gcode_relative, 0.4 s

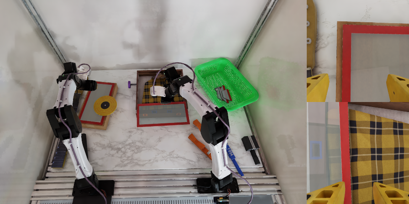R 451 -45 130, 24 40 -88, 96 1 26, 31. L 555 391 119, 51 -13 -85, -15 -99 5, 60. Camera -104 1 986, 52 0 -85, -2 -100 -1

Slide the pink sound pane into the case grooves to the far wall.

T1 G91 G1 X-0.4 Y0.5 Z0.4 A-0.2 B0.2 C0.0 S31.0
T2 G91 G1 X0.0 Y0.0 Z0.0 A0.0 B0.0 C0.0 S60.3
